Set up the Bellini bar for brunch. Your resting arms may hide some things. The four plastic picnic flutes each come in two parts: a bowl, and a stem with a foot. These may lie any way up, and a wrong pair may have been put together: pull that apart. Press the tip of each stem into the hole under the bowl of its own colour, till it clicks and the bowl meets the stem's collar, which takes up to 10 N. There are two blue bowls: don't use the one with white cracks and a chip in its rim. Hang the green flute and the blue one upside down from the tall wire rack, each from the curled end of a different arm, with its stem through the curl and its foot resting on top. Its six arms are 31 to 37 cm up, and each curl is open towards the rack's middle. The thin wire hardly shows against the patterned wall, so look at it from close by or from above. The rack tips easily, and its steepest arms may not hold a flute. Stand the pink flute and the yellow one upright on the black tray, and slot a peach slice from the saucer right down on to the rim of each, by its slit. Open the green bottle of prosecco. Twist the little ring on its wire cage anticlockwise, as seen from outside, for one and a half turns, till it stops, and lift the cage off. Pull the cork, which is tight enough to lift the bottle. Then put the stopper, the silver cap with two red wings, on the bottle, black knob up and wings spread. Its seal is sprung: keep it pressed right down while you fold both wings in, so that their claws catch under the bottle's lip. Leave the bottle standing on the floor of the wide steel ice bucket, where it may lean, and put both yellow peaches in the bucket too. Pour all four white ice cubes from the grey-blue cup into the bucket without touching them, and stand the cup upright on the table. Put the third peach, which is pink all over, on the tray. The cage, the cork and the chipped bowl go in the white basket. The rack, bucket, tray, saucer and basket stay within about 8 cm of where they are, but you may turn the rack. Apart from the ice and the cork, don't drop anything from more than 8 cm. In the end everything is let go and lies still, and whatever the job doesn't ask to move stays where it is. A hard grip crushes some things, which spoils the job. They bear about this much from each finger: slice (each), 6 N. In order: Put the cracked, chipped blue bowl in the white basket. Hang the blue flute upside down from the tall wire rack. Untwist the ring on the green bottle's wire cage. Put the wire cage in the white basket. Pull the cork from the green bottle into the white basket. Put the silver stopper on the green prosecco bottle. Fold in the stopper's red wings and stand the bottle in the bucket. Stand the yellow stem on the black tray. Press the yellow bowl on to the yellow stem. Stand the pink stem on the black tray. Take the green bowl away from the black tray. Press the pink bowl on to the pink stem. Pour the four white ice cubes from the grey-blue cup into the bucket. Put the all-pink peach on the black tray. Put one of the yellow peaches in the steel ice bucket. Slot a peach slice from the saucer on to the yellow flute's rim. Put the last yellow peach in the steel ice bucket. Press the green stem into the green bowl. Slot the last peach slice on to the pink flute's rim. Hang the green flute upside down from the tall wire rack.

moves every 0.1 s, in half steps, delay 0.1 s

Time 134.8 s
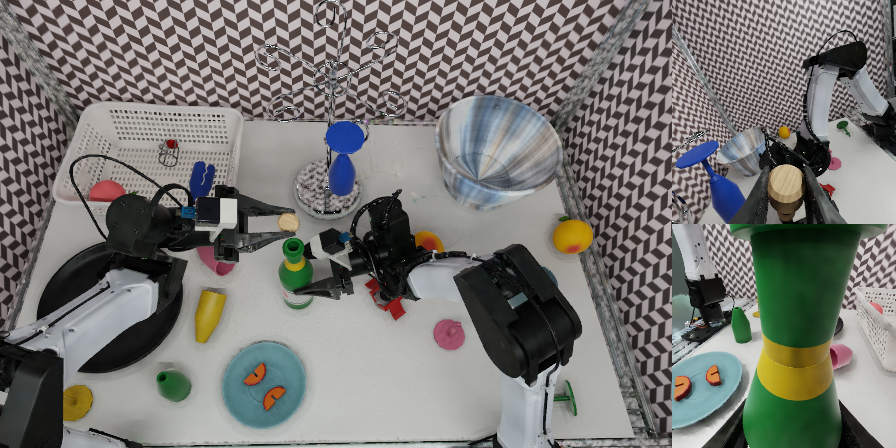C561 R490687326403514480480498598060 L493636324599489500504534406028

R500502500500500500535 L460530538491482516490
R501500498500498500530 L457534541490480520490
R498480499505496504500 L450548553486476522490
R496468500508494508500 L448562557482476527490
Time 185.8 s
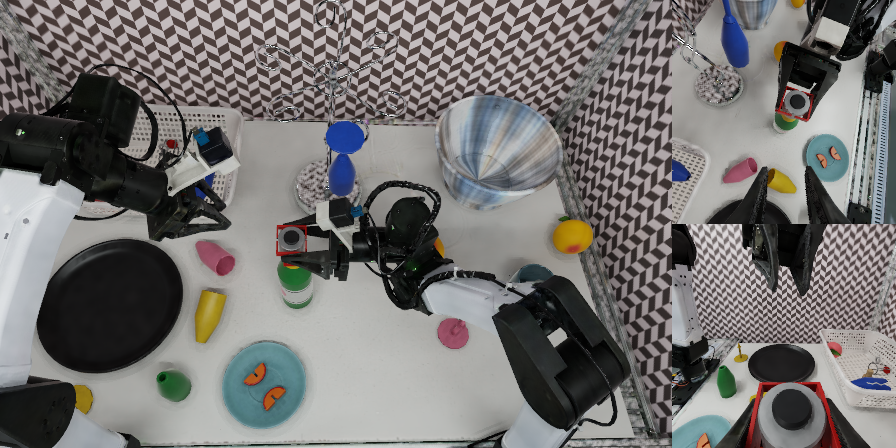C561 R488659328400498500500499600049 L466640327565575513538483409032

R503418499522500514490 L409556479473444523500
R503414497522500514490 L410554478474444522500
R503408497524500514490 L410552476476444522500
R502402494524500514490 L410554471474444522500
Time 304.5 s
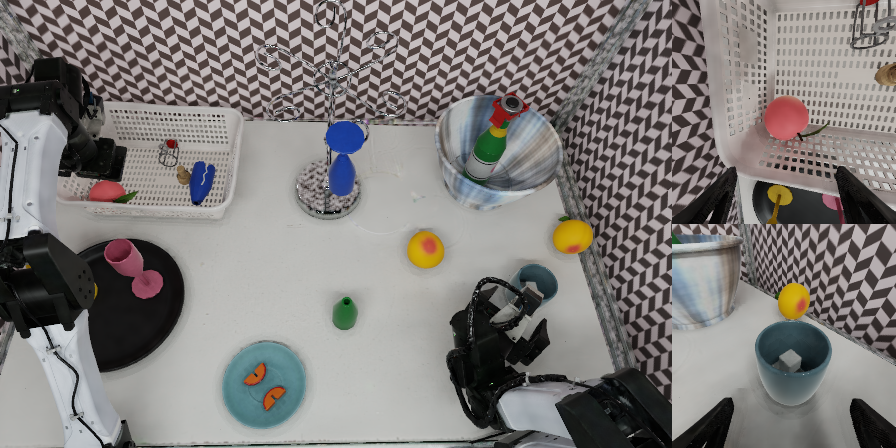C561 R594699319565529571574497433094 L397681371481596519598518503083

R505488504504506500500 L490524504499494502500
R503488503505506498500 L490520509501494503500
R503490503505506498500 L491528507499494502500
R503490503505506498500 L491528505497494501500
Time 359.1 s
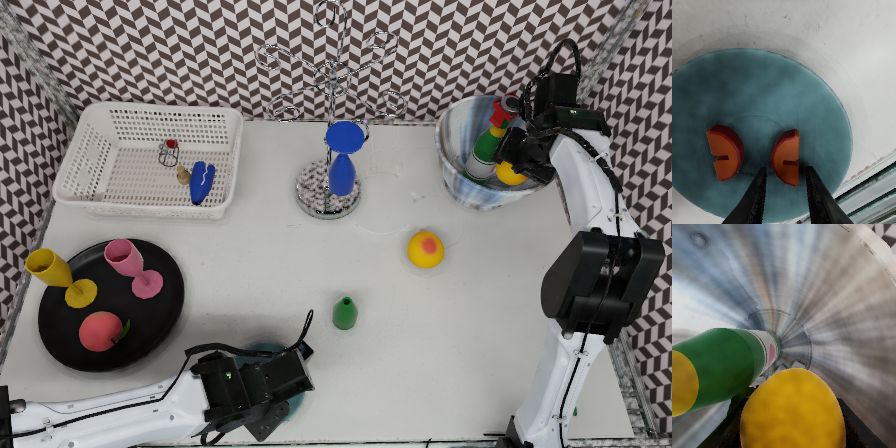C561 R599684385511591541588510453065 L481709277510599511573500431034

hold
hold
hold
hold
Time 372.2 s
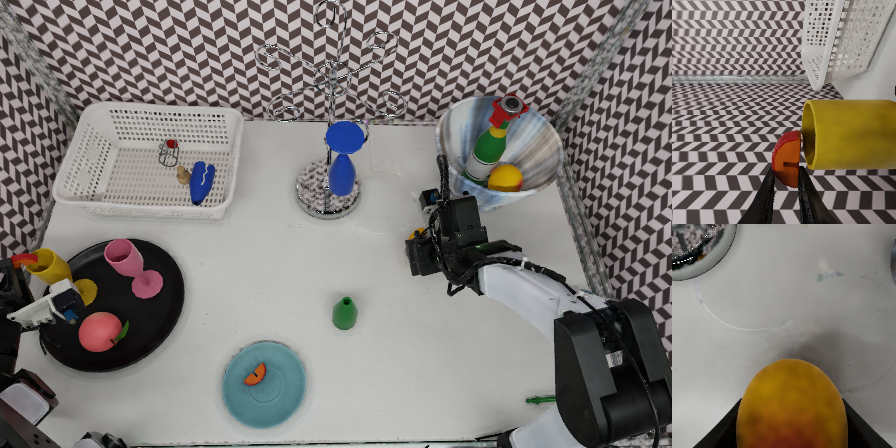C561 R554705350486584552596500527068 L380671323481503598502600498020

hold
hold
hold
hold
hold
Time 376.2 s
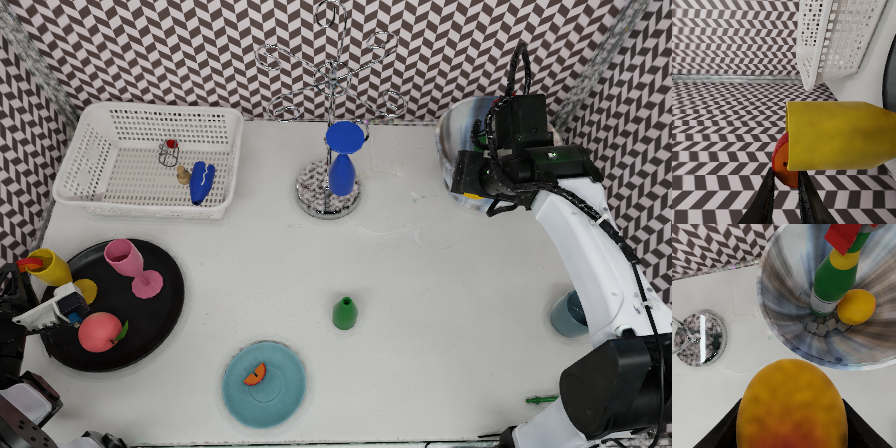C561 R571662363501584554598510482068 L381675322481504598504600497020

R568492513484536502490 L497492501
R574500515484538502490 L497492501
R576504516484538502490 L496492500
R569508516486536503490 L496492498
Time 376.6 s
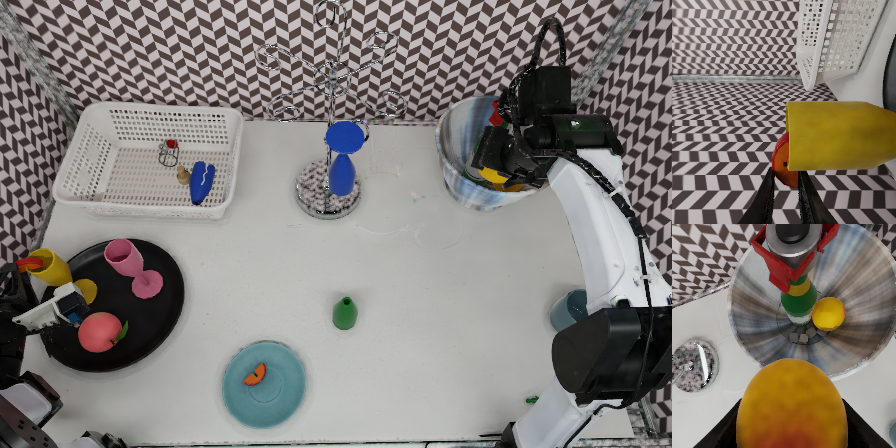C561 R581658370508586550593512465068 L381675322481504598504600497020

R568526519484538502490 L496492498
R564540524483540504490 L497492501
R552542521486534503490 L497492501
R534554516487528501490 L497492501
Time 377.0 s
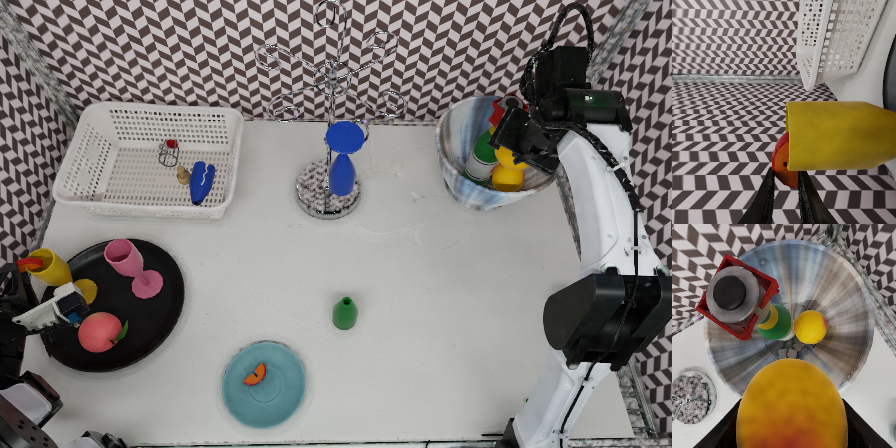C561 R591661378513588546585514449068 L381675322481504598504600497020

R519558512487520499490 L496492498
R511554511492512499490 L496492498
R509554510494508498490 L496492498
R508552508497506497490 L497492501
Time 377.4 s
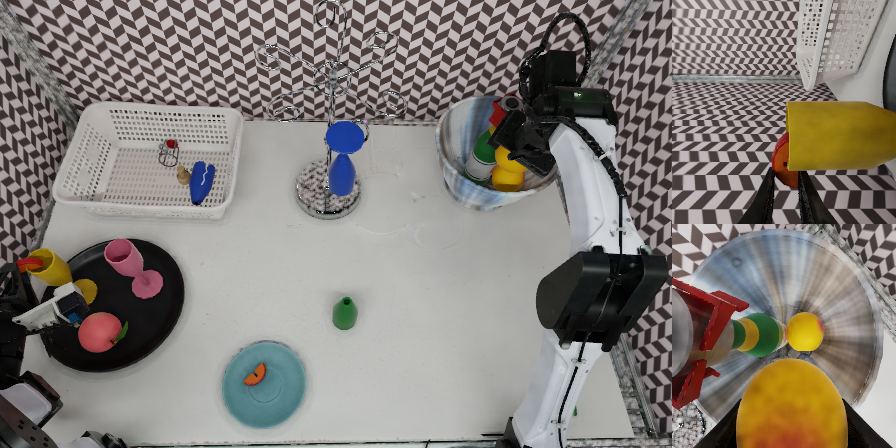C561 R592669381515590541581513443068 L381675322481504598504600497020

R505556509495504496490 L497492501
R506552507497504497490 L497492501
R508548508498504495490 L496494498
R508542501495502496490 L496494498
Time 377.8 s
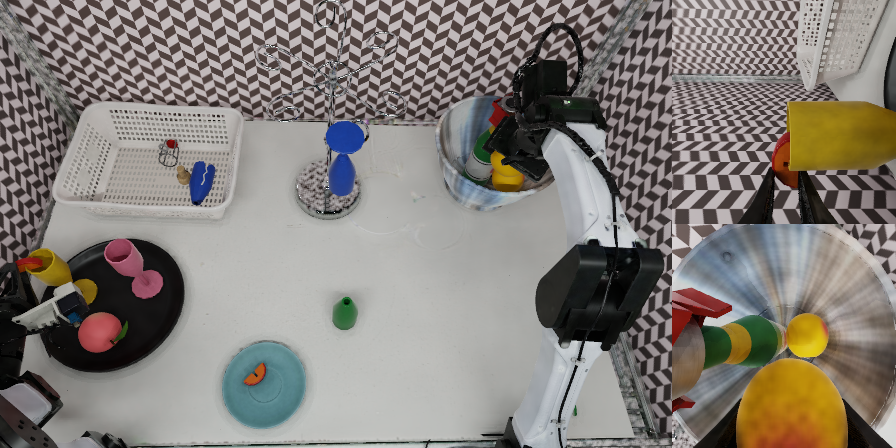C561 R593675382515590541580513442068 L380674322481503598503600497020

R506536500496502494490 L496494498
R506534500496502494490 L497494501
R506540496493502495490 L497494501
R504534495493502495490 L497494501
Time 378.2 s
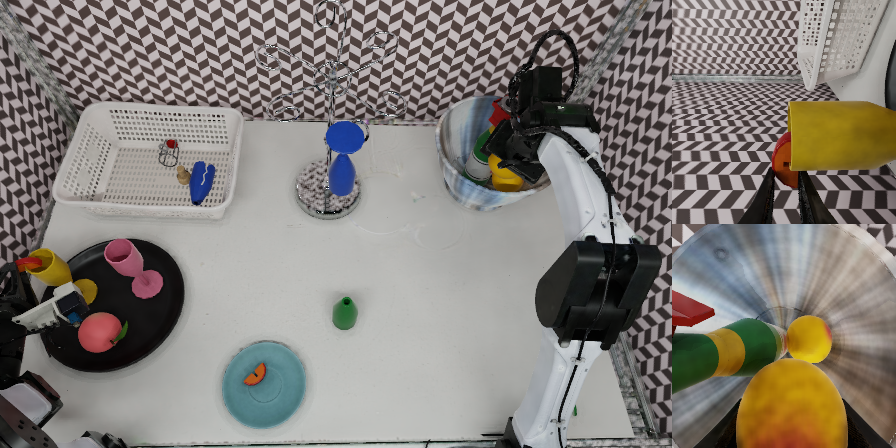C561 R593678384516589542580514442068 L380674322481503598503600497020

R504536495493502495490 L498496499
R505538493493502495490 L498496499
R503542493493502497490 L497496501
R503538493493502497490 L497496501
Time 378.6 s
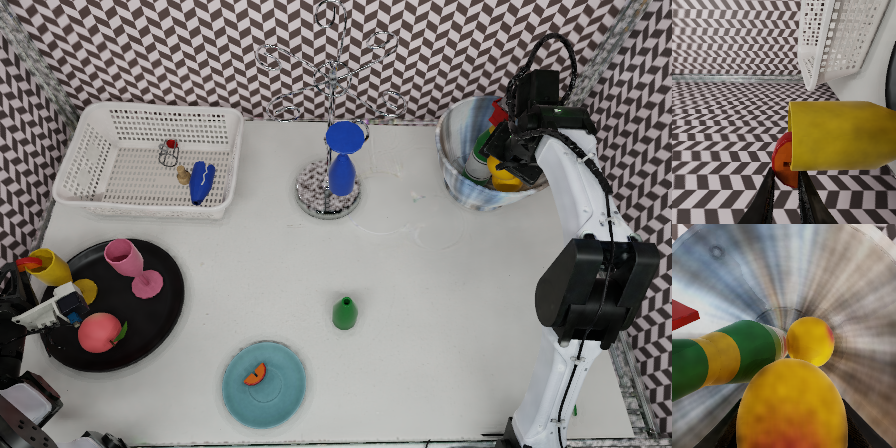C561 R593680384516589542580513441068 L380674322481503598503600498020

R503530493493502495490 L497496501
R503526493493502495490 L498496499
R503526493493502495490 L498496499
R503524493493502495490 L498496499
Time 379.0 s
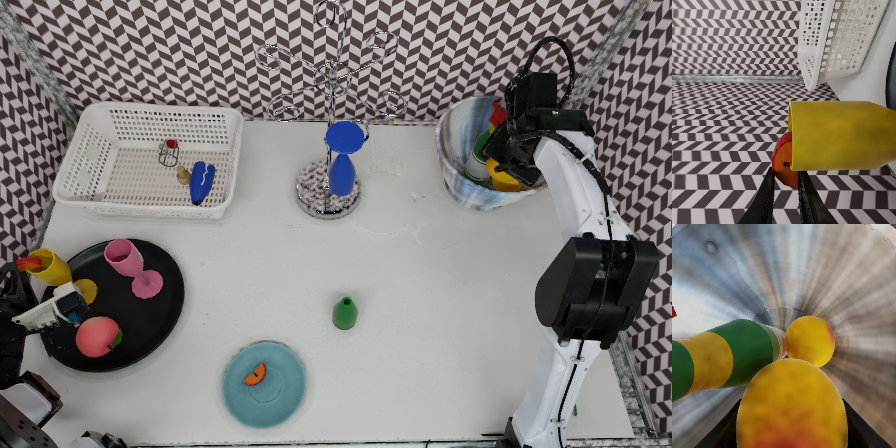C561 R593681384516589542580513441068 L380674322480503598503600498020

R503524493493500495490 L498496499
R501524492493500495490 L497496501
R501524492493500497490 L498496499
R501524492493500497490 L498496499
R501524492493500497490
R501524492493500497490
R501524492493500495490
R501522492495500496490
R500518494
R500510496
hold
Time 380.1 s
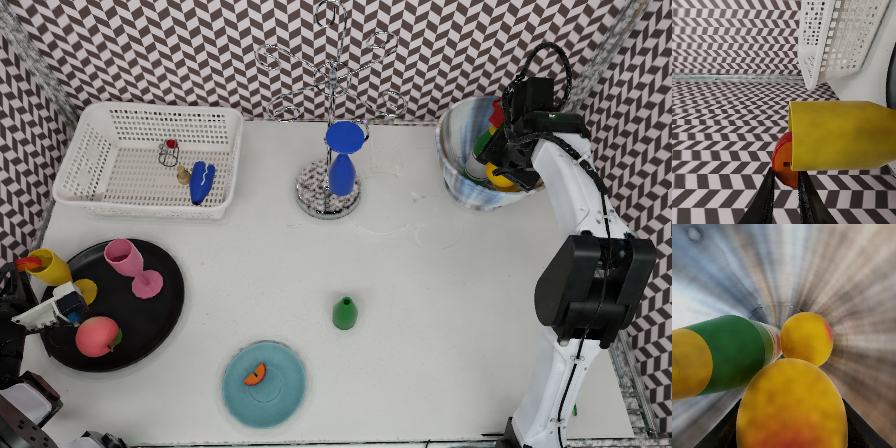C561 R593684384517590540580512441068 L380674322480503598503600498020

hold
hold
hold
hold
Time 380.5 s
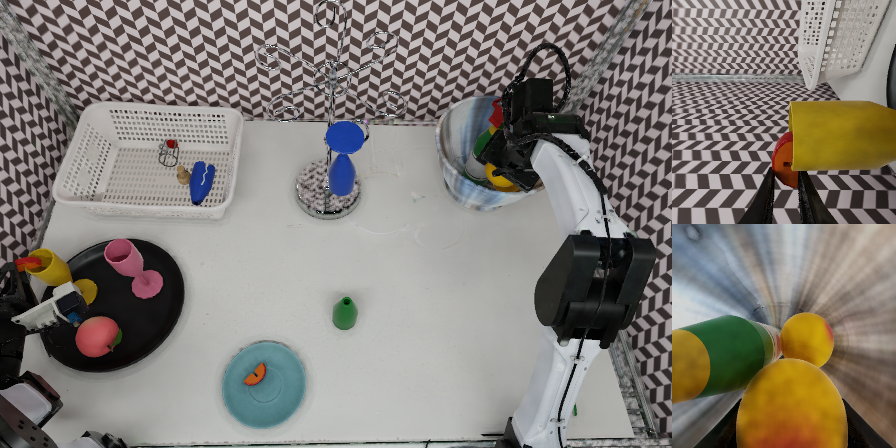C561 R593685383517590540580511441068 L380674322480503598503600498020

R501496498
R501494498
R501494498
R501494498
R501494498
R500494500
R501494498
R501494498 L499504502
R500494500 L499508502
R501494498 L500512500
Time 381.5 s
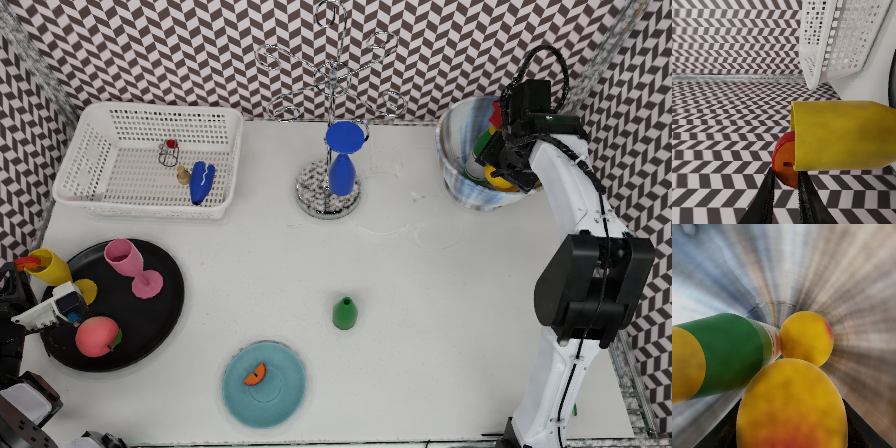C561 R593685383518590540580511441068 L380673322480502598502600499020

R501494498 L500520500
R500494500 L500520500
R500494500 L500518500
R500494500 L500512500
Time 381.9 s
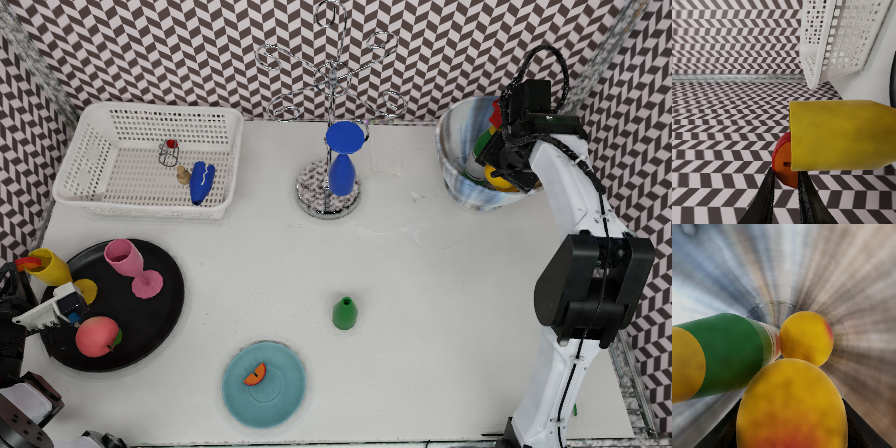C561 R593685383518590540580511441068 L380674322480501598501600499020

R500494500 L500514500
R501494498500500500514 L500514500495500496516
R500494500500500500511 L500514500495500496516
R500494500500500500510 L500516500495500496509
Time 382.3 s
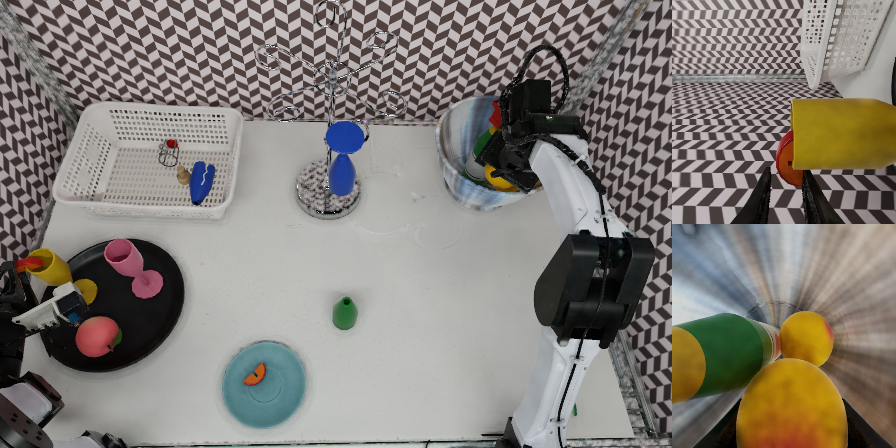C561 R593684384518590541580511441079 L380674322480501598501600499035

R502498494 L500514500
R502498494 L500514500
R502498494 L500514500
R502498494 L500514500
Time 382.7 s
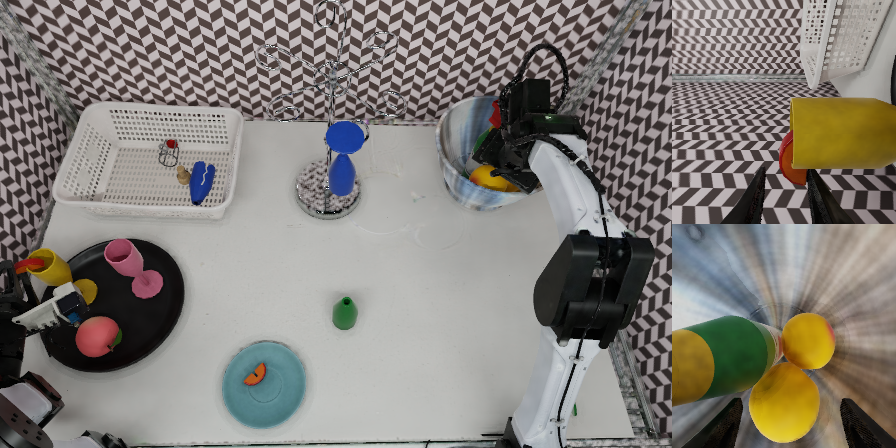C561 R593684384518590541580511441079 L380674322480501598501600499035

R502498494 L500514500
R502498494 L500514500
R502498494 L500512500
R502498494 L500512500
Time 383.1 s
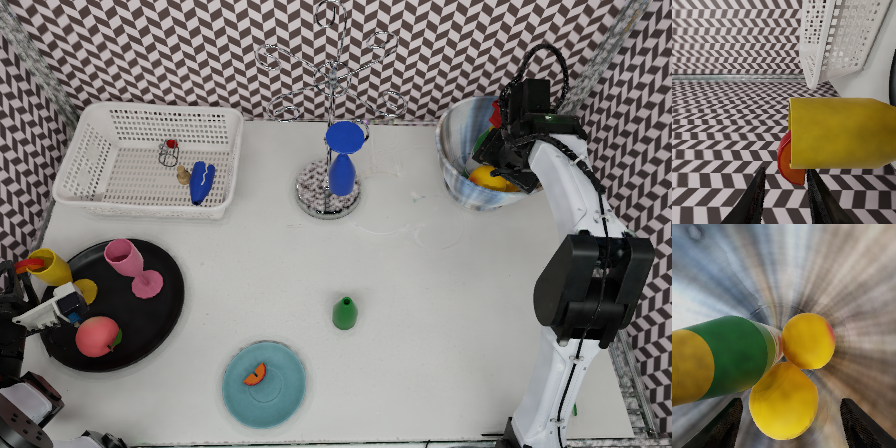C561 R593684384518590541580511441079 L380674322480502598502600499035

R502498494 L500508500
R502498496 L500506500
L500506500
L500506500
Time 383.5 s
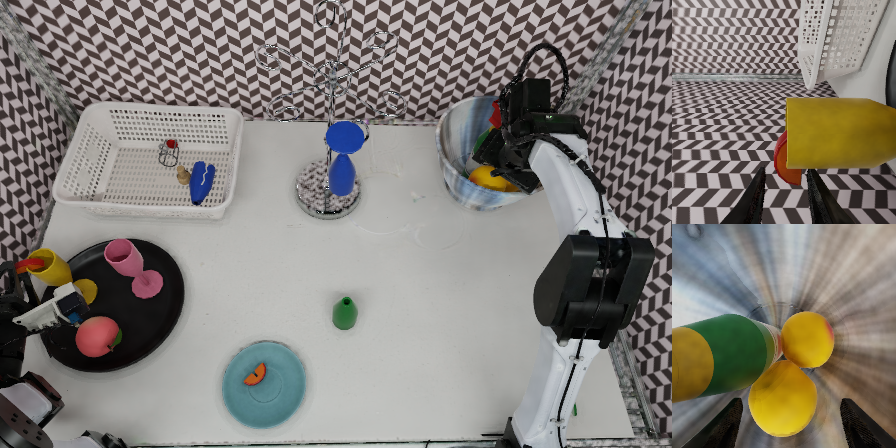C561 R593684383518590540580510441079 L380675322480502598503600498035

L500506500
L500504500
L500504500
L500504500
L500504500
L500504500
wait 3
R499482497 L490502492
R500466494 L482502482
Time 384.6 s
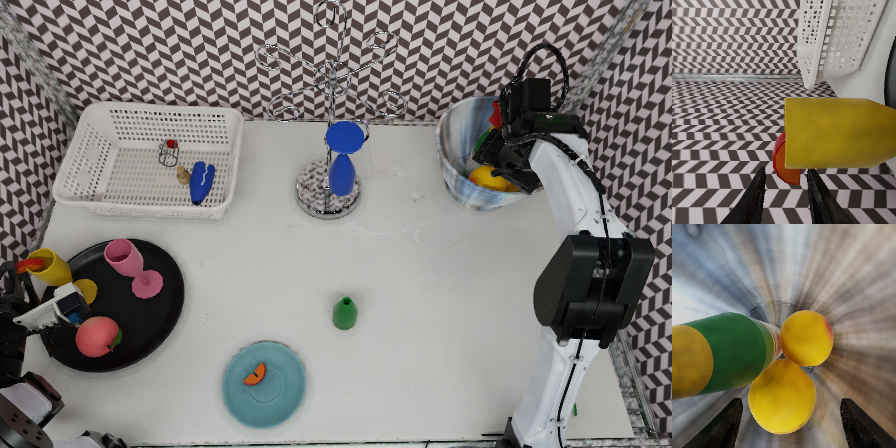C561 R593684383518590539580510441079 L380675322480503598502600498035

R499446491 L479496472
R501438487 L482490464
R501430481 L492480458500506500500
R502426475 L497468451503508503500
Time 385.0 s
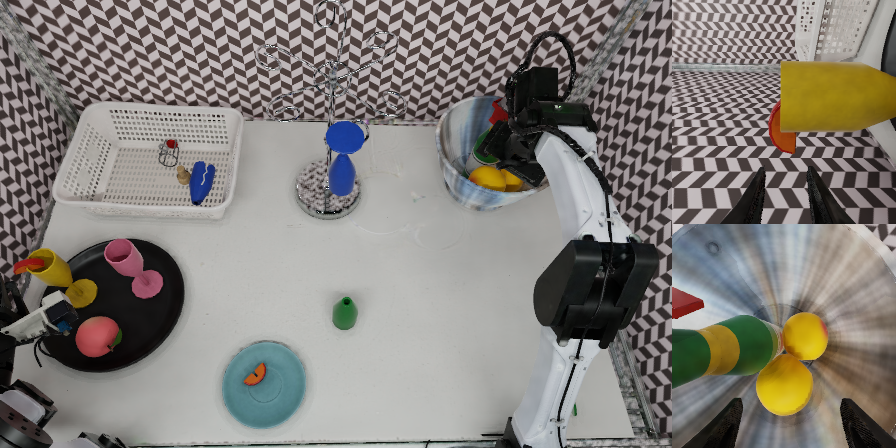C561 R593676382518590540580510441079 L375675316476504597504600497035

R502444449500500500460 L527478461493508497500
R504468424500500500460 L556500474484506487500
R506488403497500501472 L579518483476504479500
R509488411504504502492 L583542483469500470500
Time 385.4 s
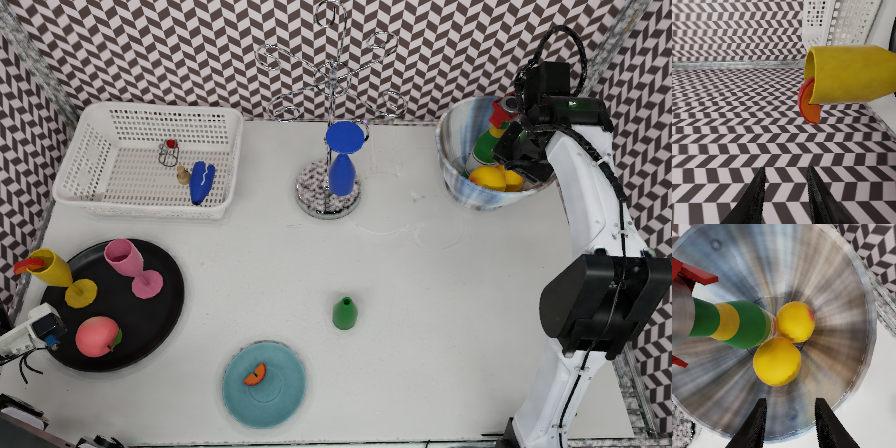C561 R593671370518592535580507440036 L380667310476503597499600496035

R512486425507510503500 L575564481462496462500
R513494427507514505500 L570572477459492459500
R514502426503520508500 L569572475457490458500
R515506422501524509500 L567560474458488461500
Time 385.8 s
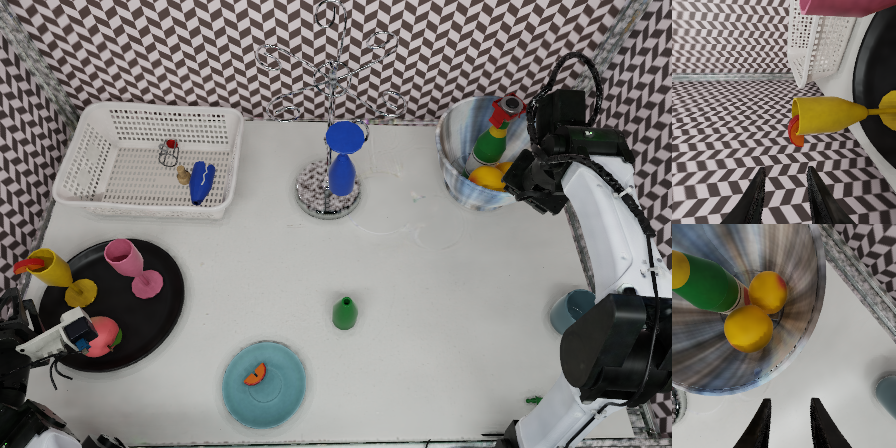C561 R594671356518593533577507437032 L392671308477519595510598483035

R513506421498528510500 L565548473460486466500
R512510418498530510500 L565542469461484469500
R511514411495532511500 L564538466461482469500
R513518406493532512500 L560534464463480469500
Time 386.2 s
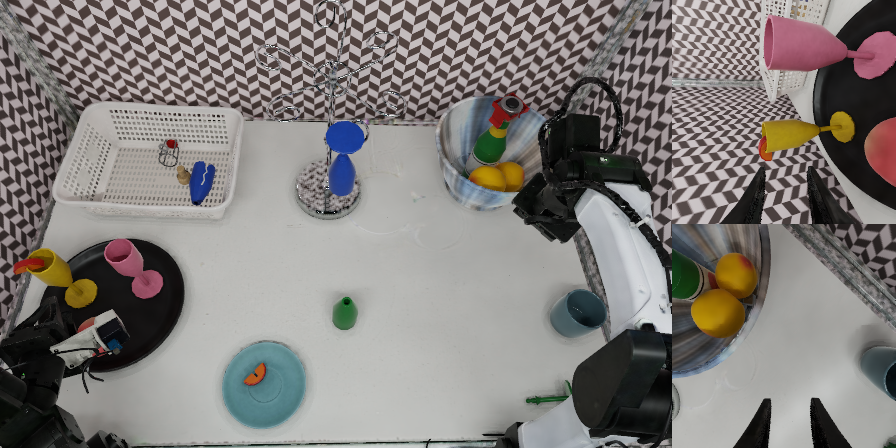C561 R596672343519594528568508427032 L405676306480538590521592466035

R513518406493532512500 L557528463462478471500
R511520405493532512500 L551524461465474475500
R509524404493532512500 L545518458466470477500
R508524404491532511500 L539512458470466479500
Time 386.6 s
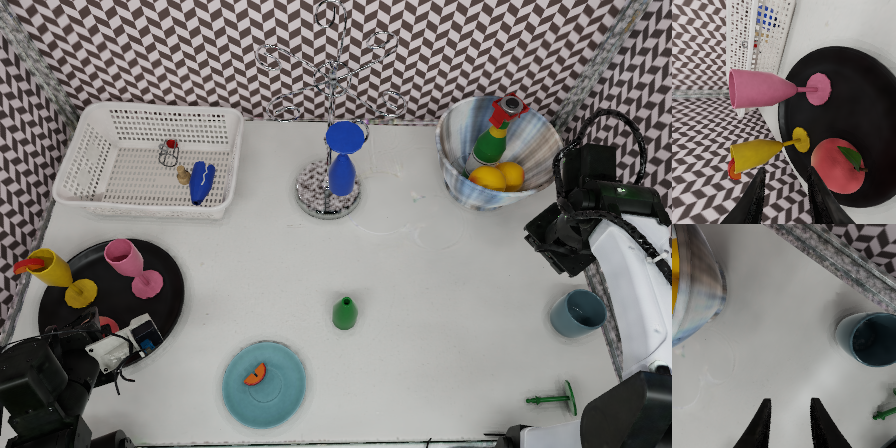C561 R599674329518596521556507417032 L419681303487557581530580449035

R508526404490532513500 L534508460471464481500
R507526405490532513500 L530508465471462481500
R506530403490532513500 L531506467473460482500
R504530402490530513500 L534502471475460481500
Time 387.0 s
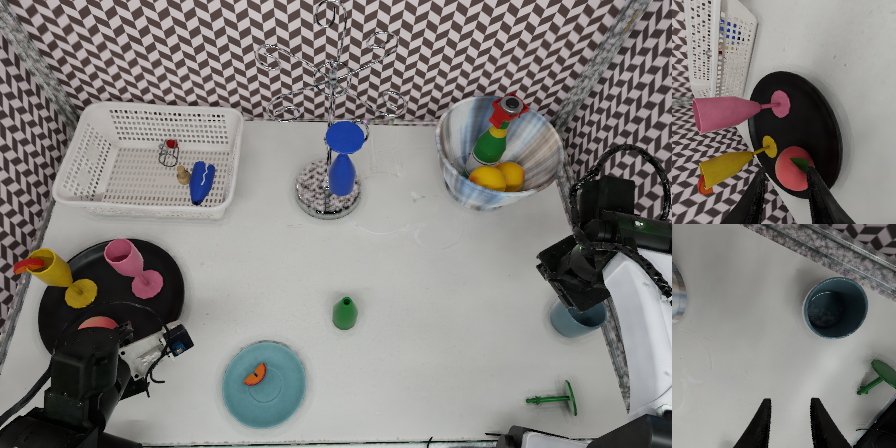C561 R601677315517598514542506409032 L430684298489573568538566436035

R501532403490530513500 L539498473480462481500
R501532403490530513500 L543496475481464479500
R499534404489530515500 L547496476481466477500
R497536403489530515500 L550498478480468476500
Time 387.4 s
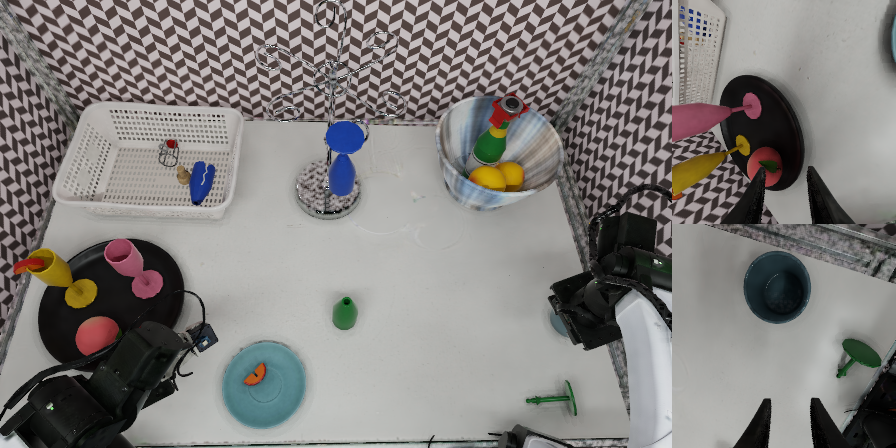C561 R603680301514599509527505404032 L440686293488583555548553430035

R493542406489530515500 L557498478478472476500
R491546407489530515500 L566500476476476475500
R489550411489528515500 L572500473475480472500
R491562433492522514500 L580504470471480471500
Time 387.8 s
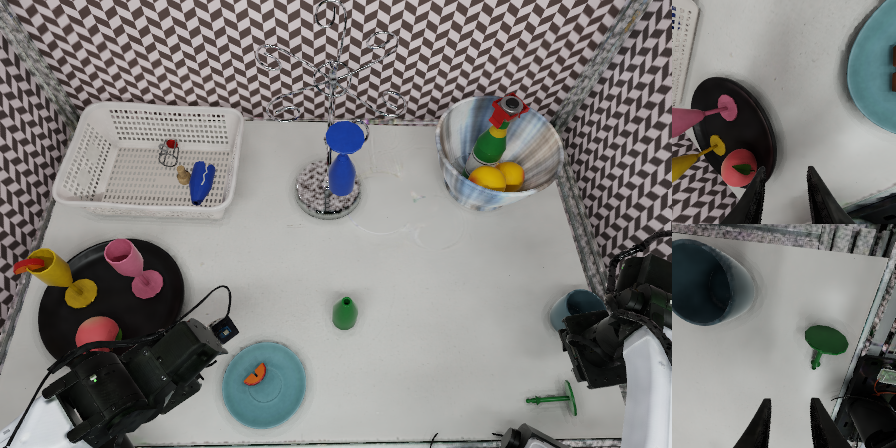C561 R604686286509600503510502400032 L449687291491590543558540429035

R491574455493516512500 L584506470467480469500
R490568476496508509500 L574504472472482473500
R496544494 L575506475472484473500
R501522503 L573506476474486474500
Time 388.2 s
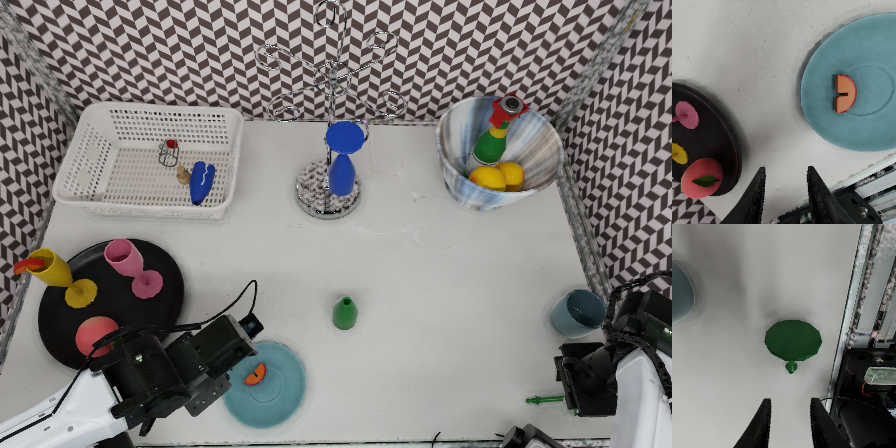C561 R603695280504600498502498400032 L460690287497596528566523428035

R501512503 L574506479474488474500
R498512499 L561502484481490479500
R495512496 L548506489486492481500
R495512496 L536510496489492485500
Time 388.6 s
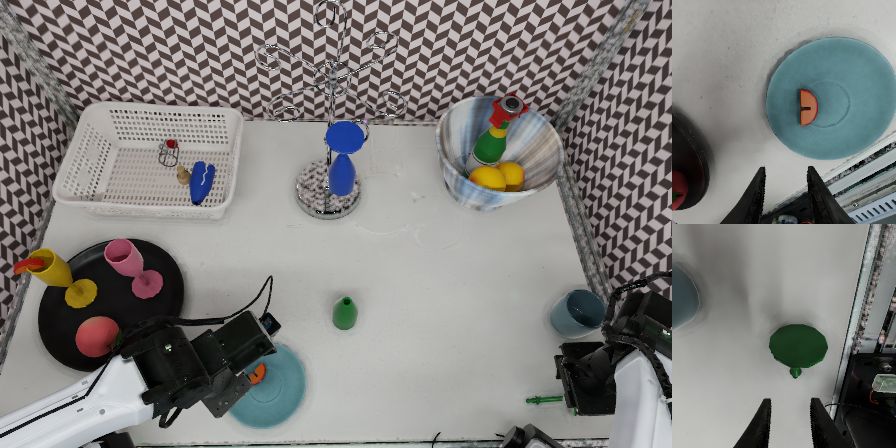C561 R604695281505600500502499400032 L467693285503598518570510430035

R493512495 L529514497490494487500
R493512495 L523516497491496490500
R493512495 L517518496492496492500
R493512495 L513520495492496494500
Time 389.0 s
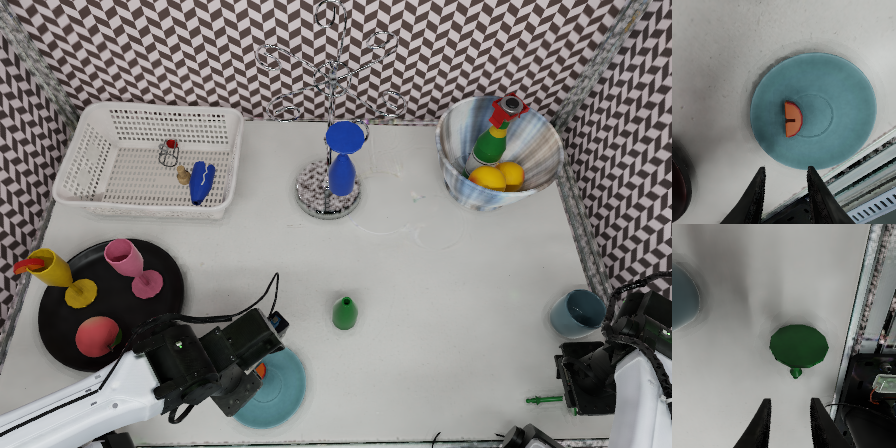C561 R604695281505600500502499400032 L471694284508599515571505430035

R493512495 L510520496493496497500
R495510496 L510520498493496497500
R497506497 L505514498493496495500
L503510497495496496500
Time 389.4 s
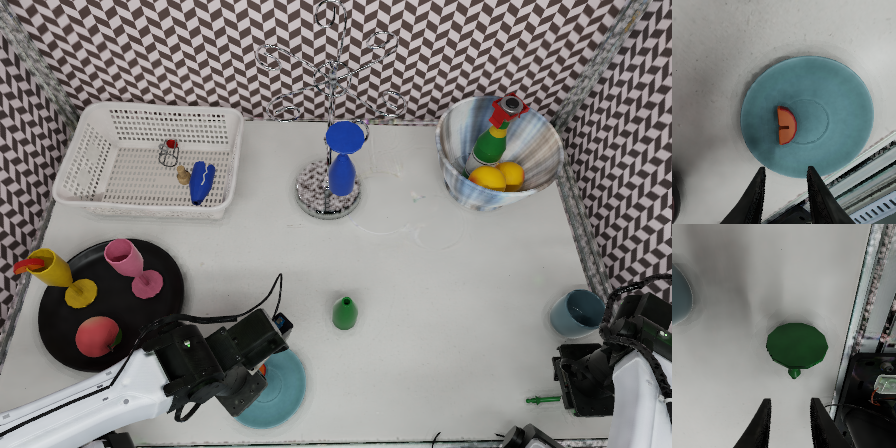C561 R603696280504600499502499400032 L473697284509599513572502430035

L502506496
L502504496
L500502496
L498502495
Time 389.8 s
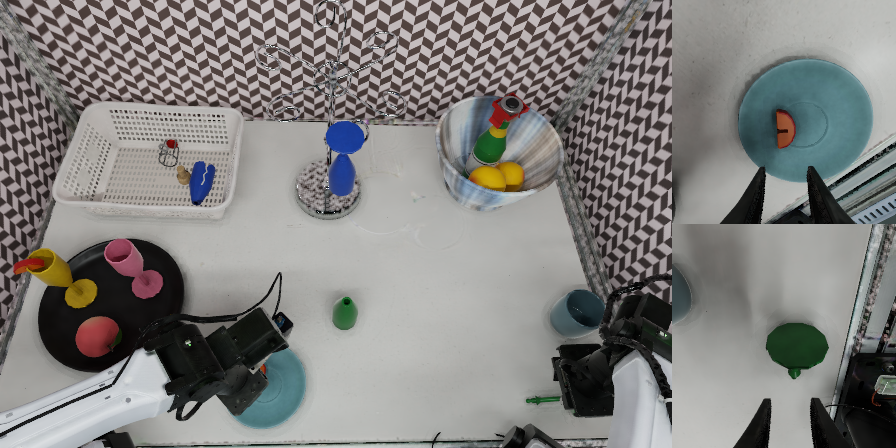C561 R603696280503600499502499400032 L473697285510599513572501430035

L498502495
L498502495
L498502495
L498502495
L498502495
L498502495
L497502497
L497502497
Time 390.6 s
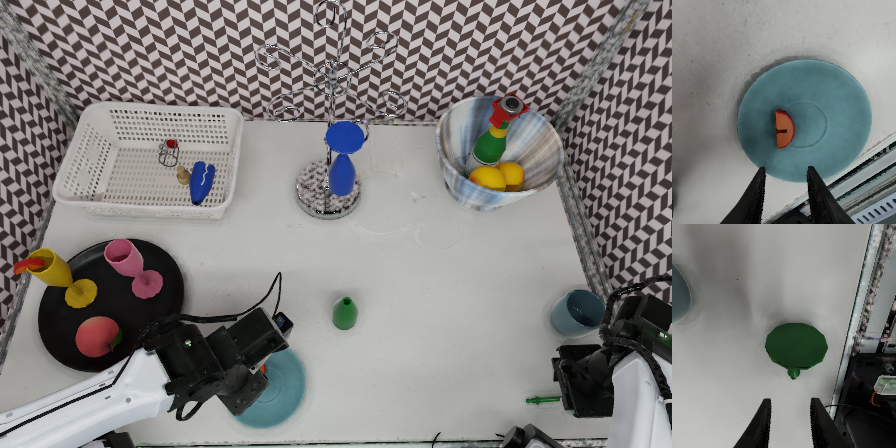C561 R603696280504600499502499400032 L473697284511599512572501431035

R499518497 L498516499
R497536492500502496500 L499530502
R498544490 L500538504
R502540496502502494500 L505538509500498500500
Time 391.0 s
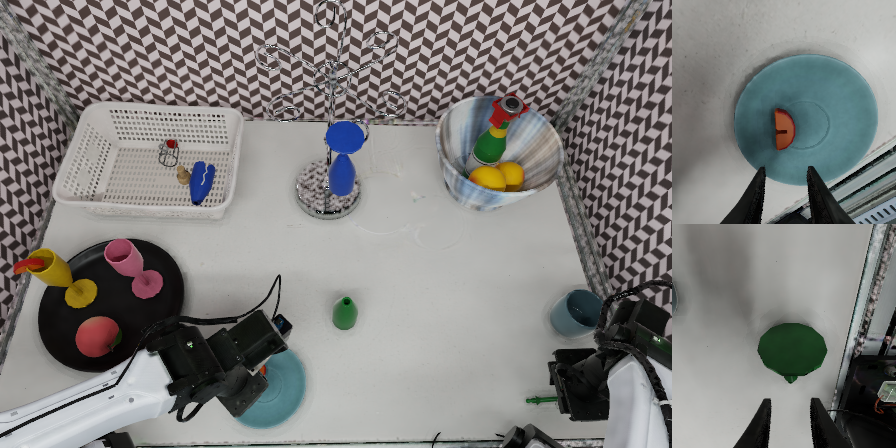C561 R601701278503600498502498400032 L472701284509599511573501431035

R509532504503502493500 L509532510
R512530507502502494500 L512528512
R512528507502502494500 L511528511
R512530507 L509528510
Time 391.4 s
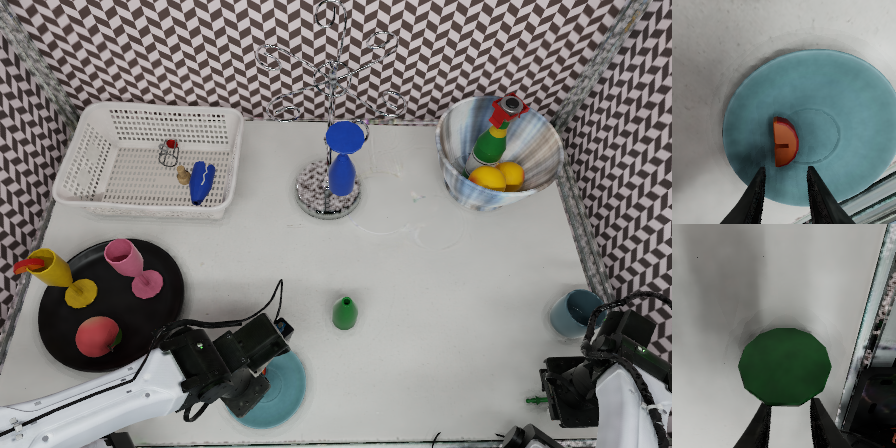C561 R602707278504600499502499400032 L473706284509599511573501432035

R510530506 L508520508
R511530505 L506510507
R511520505 L506502507
R509510504 L505500504
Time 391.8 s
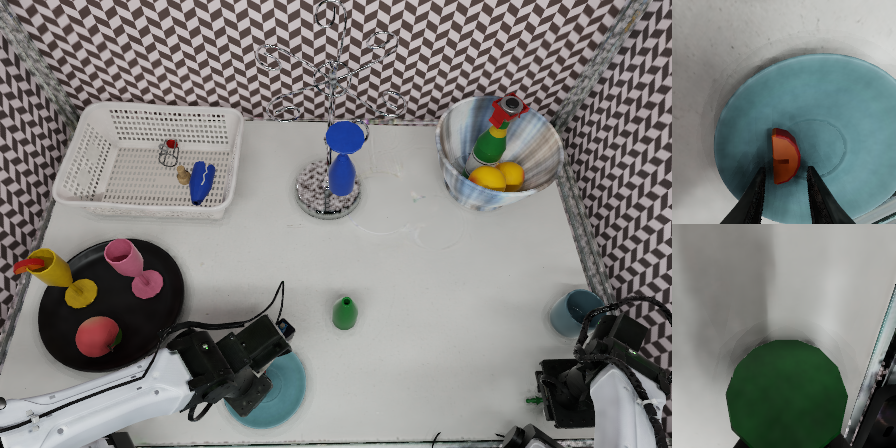C561 R602711278504600499502499400032 L474709285510599511573500432035

R508502506
R506500502
R504502500497500497468
R503502499496500498468
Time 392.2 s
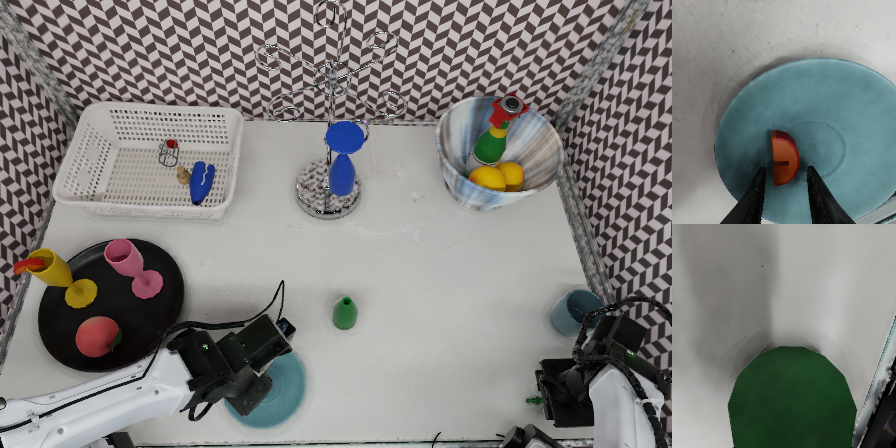C561 R602711279505600501502501400013 L474709285510599512573500432035

R503502497496502498488
R503502497496502498493
R503500497496502498493
R503500497496502498493
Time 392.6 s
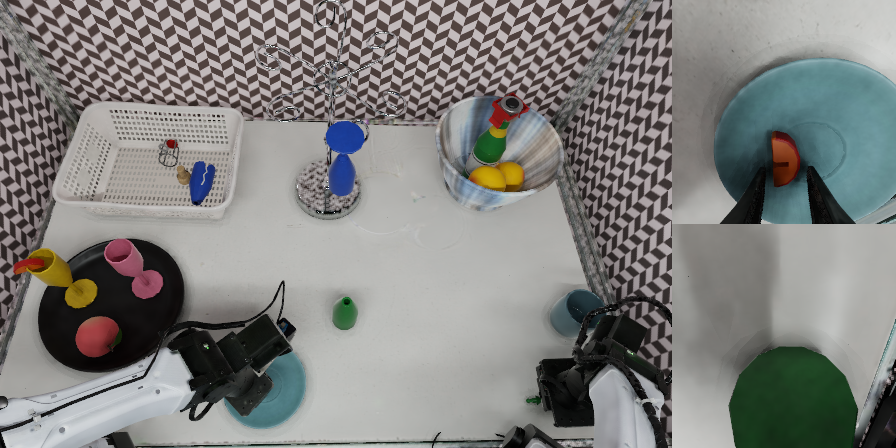C561 R603711279505600501502501400007 L474709285510599511573500432035

R503480497
R503464497
R503452499
R504458500
R503464497
R500470494
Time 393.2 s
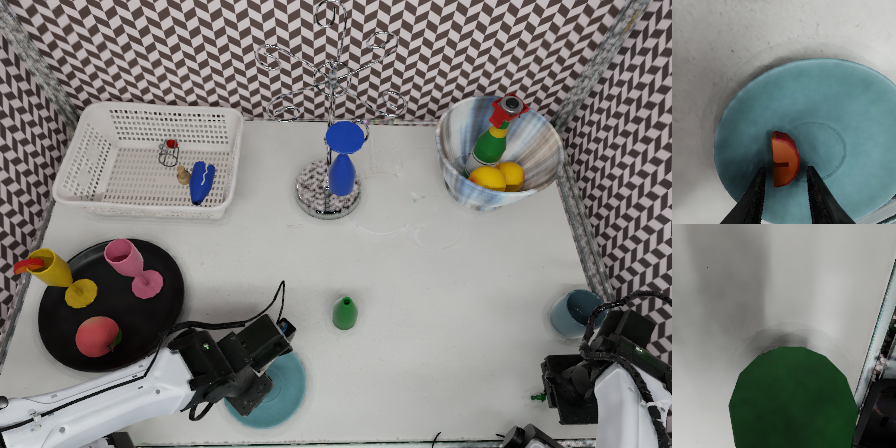C561 R603707279505600501502501400007 L474709285510599511573500432035

R502466496
R504466500
R504468500
R505470498
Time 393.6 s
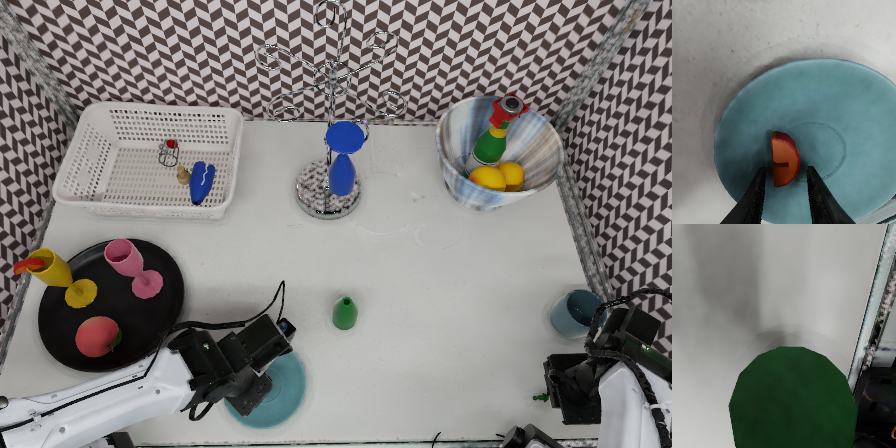C561 R602703279504600500502500400007 L474709285510599511573500432035

R505470498
R505474498
R505478498
R505484498
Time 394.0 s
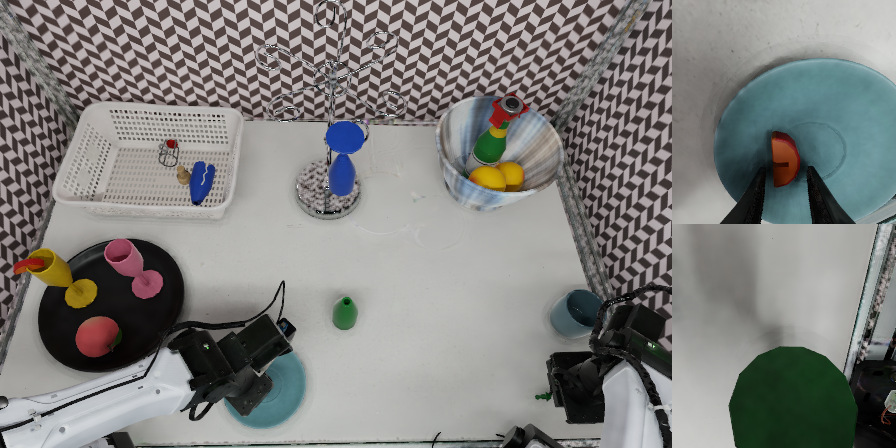C561 R602701279504600500502500400007 L474709285510599511573500432035

R506486500
R508486501
R508486501
R507486503
R507486503
R507486503
R509486504
R507486503
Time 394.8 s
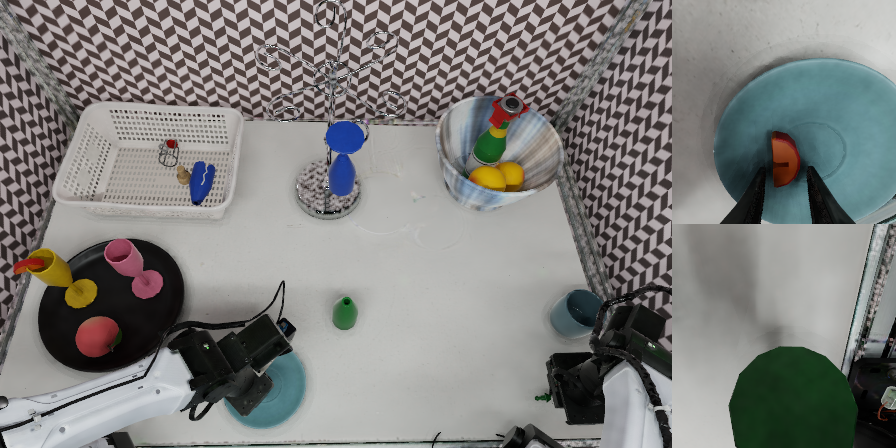C561 R602701278504600499502499400007 L474709285510599511573500432035

R508488501
R504492500
R504492500
R506492500
R506492500
R506492500
R506492500
R506492500
R506492500
R506492500
R506492500
R504494502
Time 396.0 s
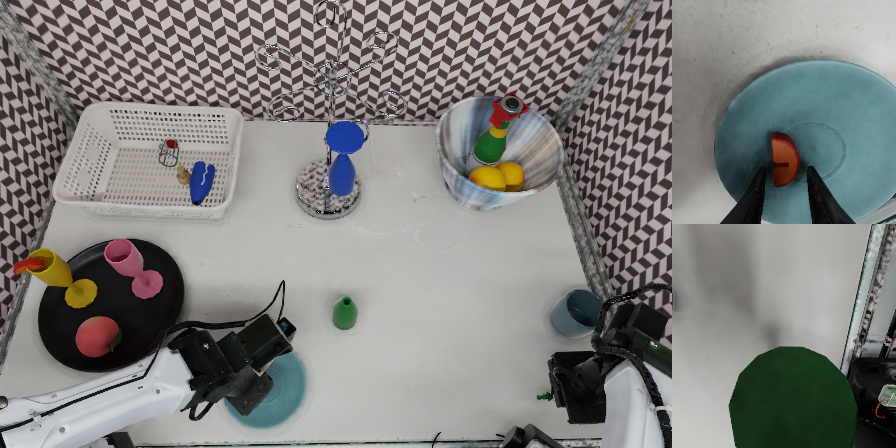C561 R603700279505600499502499400007 L474709285510599511573500432035

hold
hold
hold
L500500500499500502483
